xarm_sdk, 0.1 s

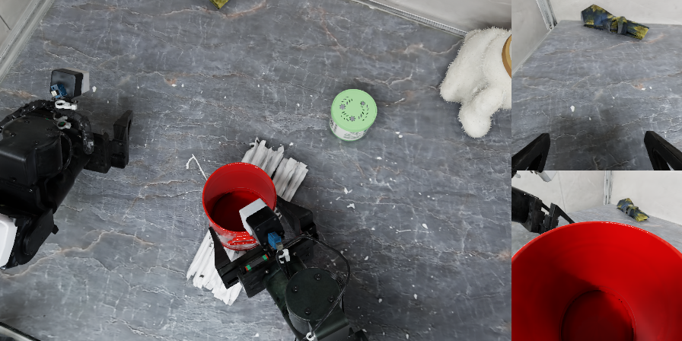R 303 80 70, 57 78 -26, 81 -59 -1, 93. L 371 351 55, 86 17 -48, 17 -98 -3, 94. Camera 148 -1 755, 31 13 -94, 38 -92 0
right.set_servo_cartesian([303.4, 79.6, 70.1, -177.5, -74.7, 51.6])
right.set_gripper_position(841)
left.set_servo_cartesian([371.4, 350.9, 55.0, -176.6, -61.2, 7.0])
left.set_gripper_position(850)

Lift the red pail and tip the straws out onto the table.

right.set_servo_cartesian([309.0, 75.1, 50.4, -180.2, -72.1, 51.3])
right.set_gripper_position(746)
left.set_servo_cartesian([371.5, 350.9, 55.0, -176.6, -61.2, 7.0])
